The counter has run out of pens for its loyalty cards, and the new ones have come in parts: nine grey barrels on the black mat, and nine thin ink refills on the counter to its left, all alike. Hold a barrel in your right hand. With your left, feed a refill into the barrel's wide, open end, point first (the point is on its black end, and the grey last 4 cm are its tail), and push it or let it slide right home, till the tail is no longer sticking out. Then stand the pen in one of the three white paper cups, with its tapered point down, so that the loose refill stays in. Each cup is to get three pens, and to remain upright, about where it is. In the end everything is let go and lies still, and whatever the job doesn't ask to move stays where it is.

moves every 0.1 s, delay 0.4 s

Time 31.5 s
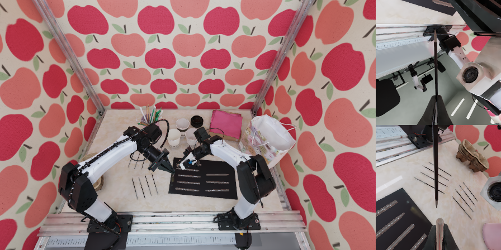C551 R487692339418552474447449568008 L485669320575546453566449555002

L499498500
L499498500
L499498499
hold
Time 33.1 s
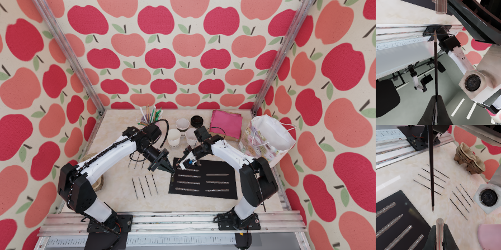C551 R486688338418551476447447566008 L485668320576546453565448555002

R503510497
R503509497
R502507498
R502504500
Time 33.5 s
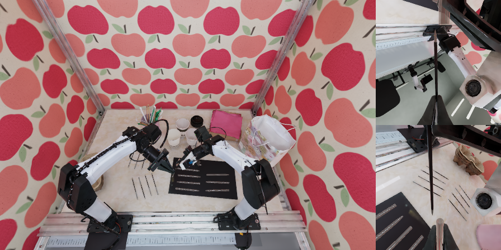C551 R486687337418551476448447567008 L485668320576546453565448555002

R501503500
hold
hold
hold
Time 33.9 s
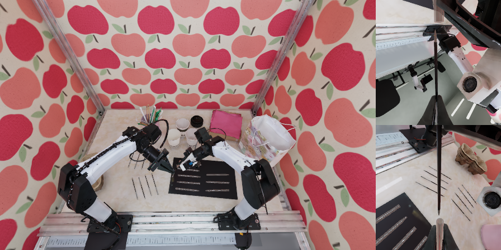C551 R487689336418551475447450568008 L485668320576546453565448555002

hold
R499498499
R497496496
R497494495
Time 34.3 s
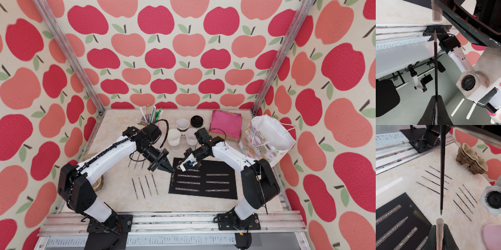C551 R487689336418552475447450568008 L485668320576546453565448555002

R498493493
R499494495
R500496496
R500498497
R500500498
R500500498
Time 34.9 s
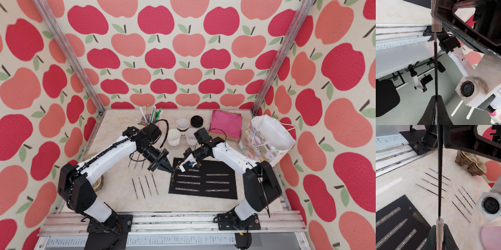C551 R487687335418551475447449568008 L485668320576546453566448555002

R499500498
R499500498
hold
hold
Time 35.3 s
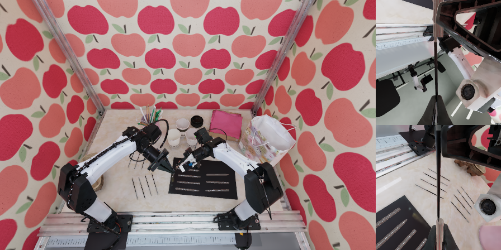C551 R487686334418551476448449568008 L485668320576546453566448555002

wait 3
R500499499 L501501501
R500498498
R500497498 L501503503
R500498498 L501505505
L502511509
L502516513
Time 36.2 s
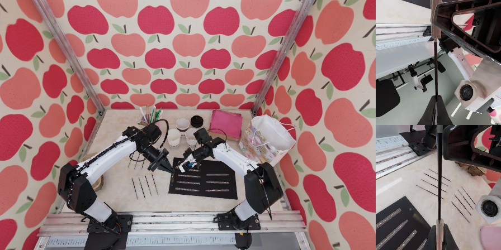C551 R486686334418552475447449568008 L485668320575546453566448555002

L503521516
L503523518
L502522517
L502520515
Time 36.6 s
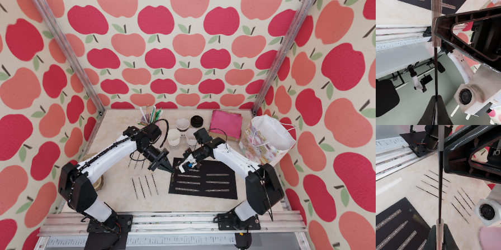C551 R486685333418552475447449568008 L485669321576546453565449556002

L501515511502502500514
L501511508502502500505
L500507505502501500507
L498505502
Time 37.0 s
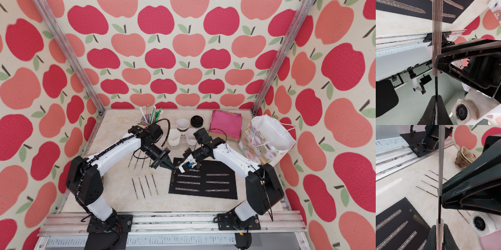C551 R486686333418552475447449568008 L486675326576546453565450557002

L493501504501501500508
L488499507501500500500
R500499501499501499494 L477499509502499508506
R501498502499502499494 L468503508503498516500
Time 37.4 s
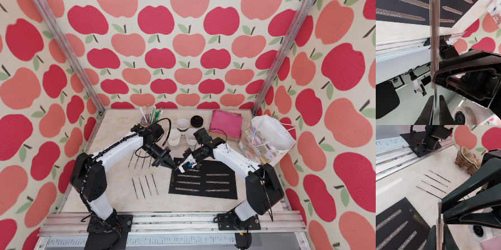C551 R486686333418552475447449568008 L486678329575546453566449556009

R500488512495511495494 L461517500506498529500
R500478522491519492494 L457530491508498539500
R496463543485533491494 L455545482512499545500
R492452560482543491494 L453553478516500548500
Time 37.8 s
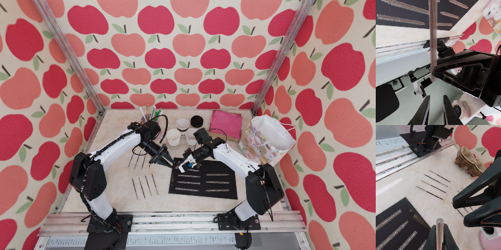C551 R486686333418552475447450568008 L482676332575550457565449556017

R488453575478551494494 L456566476521501548500
R485459584475555498494 L459573485527501547500
R483473585473555503494 L465574495533501541500
R483481583474555507494 L472569506538501534500
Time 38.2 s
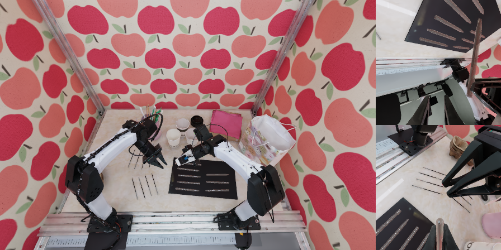C551 R486680339419556485458462582008 L471684331555576464578468553018

R486483566481545509494 L481553514534500523500
R489480554488535511494 L489537519530499515500
R491480536496522509494 L495519521522498507500
R492482525501513507494 L496509517515497504500
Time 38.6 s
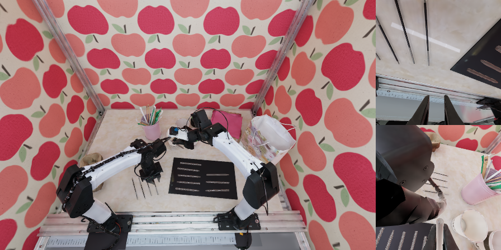C551 R481668360420559512504485599008 L461705320513597480590497543018

R492484519504506505494 L496504511509498503500
R492485516505503504494 L495503505506499503500
R492485515506502504494 L494503502504500503500
R493486514507501503494 L494503500503501503500
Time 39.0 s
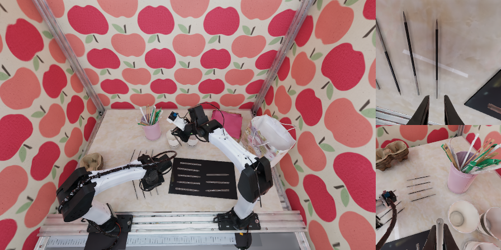C551 R480667372425560528536503593008 L458716322498600503591501541018

R494488511506501503494 L495503500502501502500
R495492508505500502494 L497501500
R497495504503500501494
R499498502
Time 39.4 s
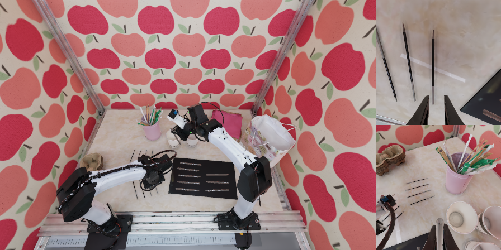C551 R479666374425559530540504592008 L458717324497600508590500543018

hold
hold
hold
hold
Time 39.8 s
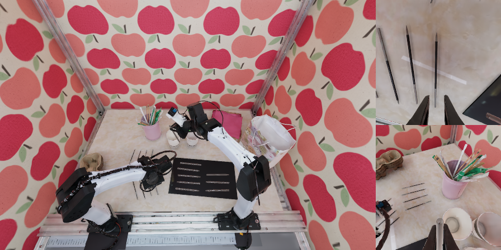C551 R478664376424556533541501591008 L457717324496599510591500542018

R498500513500499504494
R496499526501499508494
R492498543501499513494
R493498553500499517494
R493497545500498516494
R493497531501497515494
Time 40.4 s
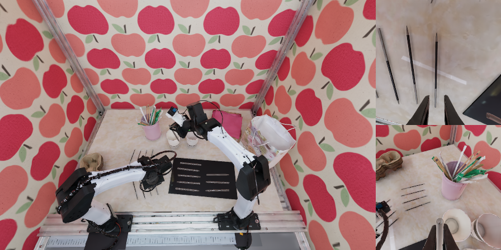C551 R477663378423555534540501591008 L457717324495599510591500542018

R494502512501496511494
R495507502501496508494
R498524498500497505494
R500544497498498502494
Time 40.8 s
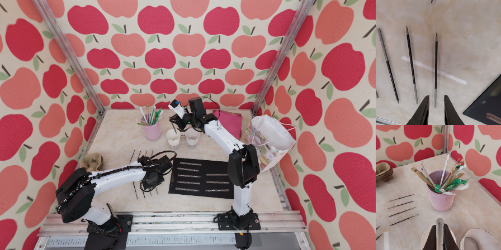C551 R476667394418546535542505590008 L457717324495599510591500542018

R501554497497498501494
R501555498498498502494
R501547498
R502538498
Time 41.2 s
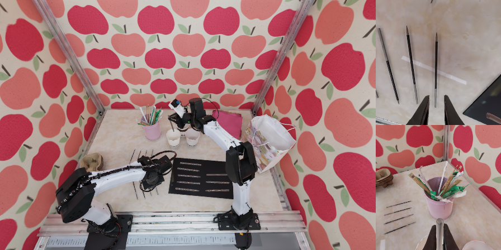C551 R474669397415539535540505592008 L457717324495599510591500542018

R502524498
R502516497
R503511496
R503510496
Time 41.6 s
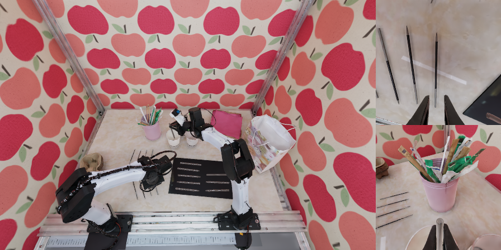C551 R474686397415540534540507592008 L457717324495599510591500542018

R504512495496499500505
R504513494496499500500
R504514494495499500514
R504514494495499500506
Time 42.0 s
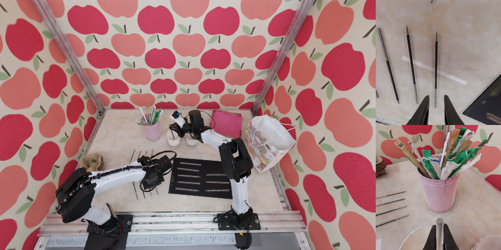C551 R473688397414538535539505592008 L457717324495599510591500542018

R509509493496500499505
R513502493497500498500
R528492485496503490505
R540481476496506483500
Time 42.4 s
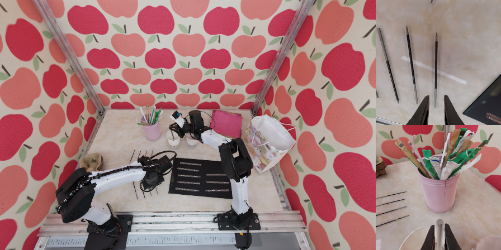C551 R474689397414537535539505592014 L457717324496599510591500542018

R556479456495507471500
R567481443494506461500
R572501430491502454500
R575524422487499450500
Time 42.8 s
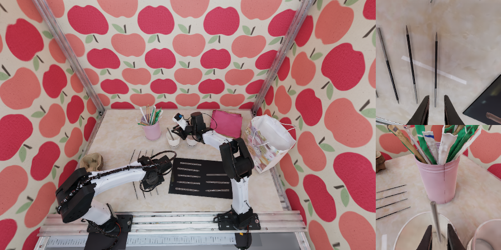C551 R478693395416544533541509591018 L457717324496599509591500542018

R575541417484493447505
R575548413482488446505
R573550413481480445500
R573550416481475445500
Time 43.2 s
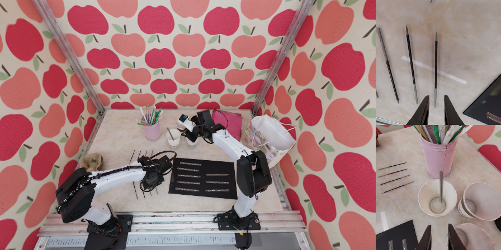C551 R495685381435567536547498588019 L457717324496599509591500542018

R567550427482472449500
R562549437484471454500
R549540456488477466500
R538533469491483475500
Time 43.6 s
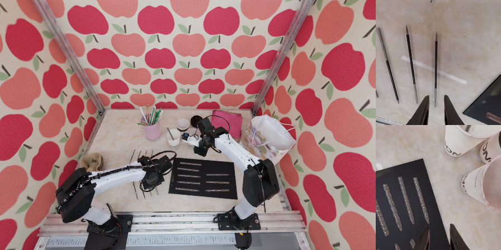C551 R513698360472594518534492594024 L457717324496599509591500542018

R526518482494489484500
R518506489497493489500
R512500492498495492500
R512499491497496493500
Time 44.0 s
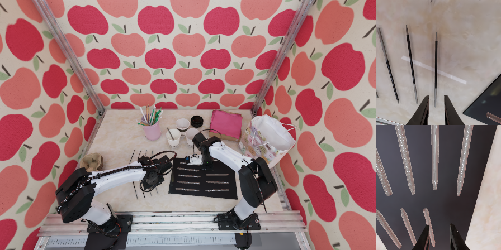C551 R526714343506600503509497600024 L457717324496599509591500542018

R511499489496496493500
R512499488496496493500
R511499488495497494500
R509499489496498495500
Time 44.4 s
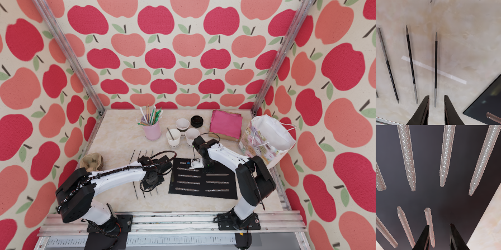C551 R529717343511599503504497600024 L457717324496599509591500542018

R506499492497499497500
R504499495
R502499498
hold
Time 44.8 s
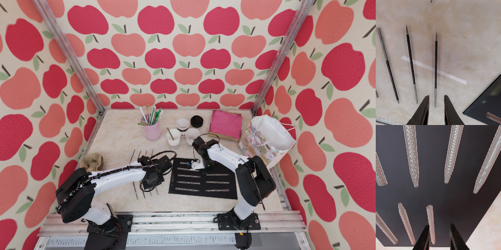C551 R531717341515599502501498600024 L457717324496599509591500542018

hold
hold
hold
hold
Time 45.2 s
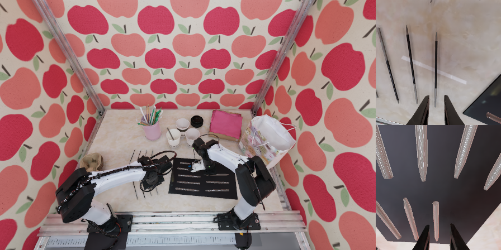C551 R532717340517598499500501600024 L457717324496599509591500542018

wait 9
R499503499 L499504499
R499506497 L499507499
R500511496 L499513499500501500500
R499514497 L502516501
R498514500 L504517503
R497513502 L506517504
R497510503 L506513505
R497508503 L506509504
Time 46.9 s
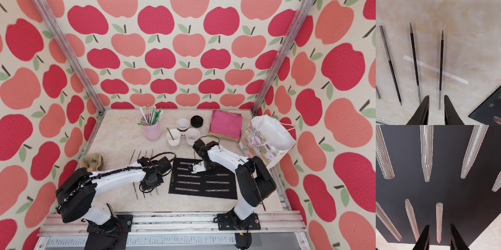C551 R533719338518598499500501600024 L455719323494599508591502542018

R498507502 L506506504
R498506501 L505505503
R499506500 L504505503
R499506500 L503505502
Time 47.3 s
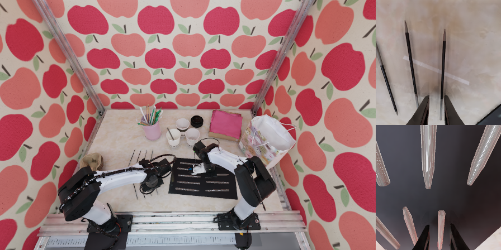C551 R533722338517599500500500600024 L455723323494599508591502542018

R499506499499501499487 L503504502
R500506499499501499487 L502504502
R500504499499501499482 L502504502
R500502500499501499489 L502503501
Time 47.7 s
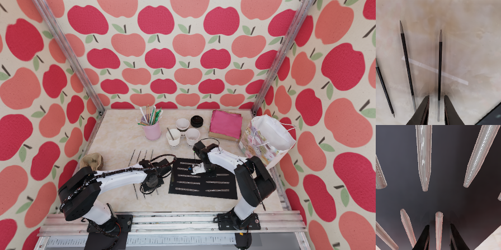C551 R532722339516599501500499600024 L456724323495599509591501541018

R500501500499500499494 L502503501501501500490
R500501500499500500494 L501503501501501500490
R500501500499500500494 L503503502501501499486
L504503503501500498491
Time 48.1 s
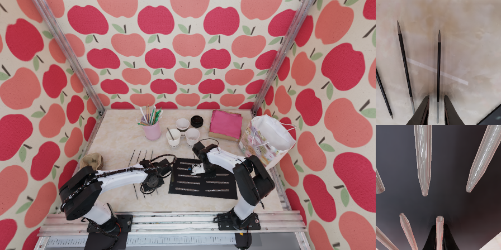C551 R532723338517599500500500600008 L456724323495599509591501541018

L507503504501500497500
L507503504501500497500
L507503504501500497500
L507503504501500497499
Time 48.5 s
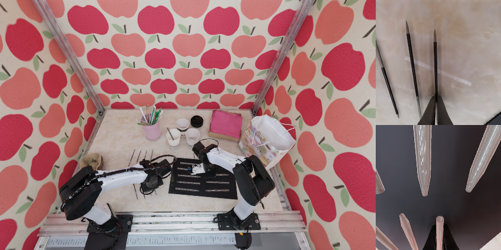C551 R532723338517599500500500600008 L454724322492599508591504541002

L507503504501500496499
L508503504501500496499
L507503504501499497499
L507503504501499497499
R499490501499499502494 L509494503498498494499
R497480501498499504494 L512485502495497490499
R488455501496495513494 L521461500486494480499
